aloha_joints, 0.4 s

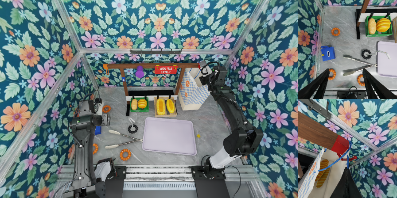R joints 2 94 96 -17 7 -32, 518 -304 385, 96 -9 -27, 8 -83 55, 1. L joints 14 57 70 -68 10 10, 239 339 256, 56 0 -83, 0 -100 0, 74. Camera -127 72 901, 63 -1 -78, 0 -100 1
[0.237, 0.987, 1.225, -1.179, 0.171, 0.176, 0.80, 0.037, 1.638, 1.671, -0.296, 0.130, -0.557, 0.01]

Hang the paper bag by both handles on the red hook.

[0.237, 0.987, 1.225, -1.179, 0.171, 0.176, 0.80, 0.042, 1.647, 1.682, -0.320, 0.139, -0.554, 0.00]
